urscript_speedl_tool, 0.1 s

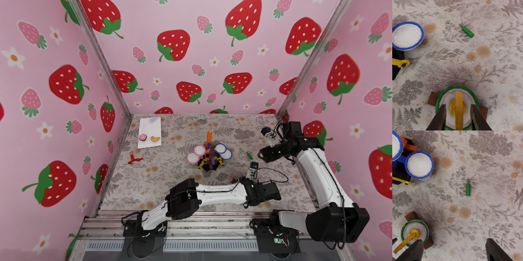R 339 681 410, -22 89 40, 90 2 44, 71. L 251 772 310, 20 70 69, 96 -1 -27, 29. Camera 886, -1 78 63, 100 1 0

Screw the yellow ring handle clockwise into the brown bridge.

speedl(in_tool([0.000, 0.000, 0.000, 0.00, 0.00, 0.00]), a=5) # right
rq_move(63) # right
speedl(in_tool([0.006, -0.023, -0.092, 0.01, 0.01, -0.02]), a=5) # left
rq_move(177) # left
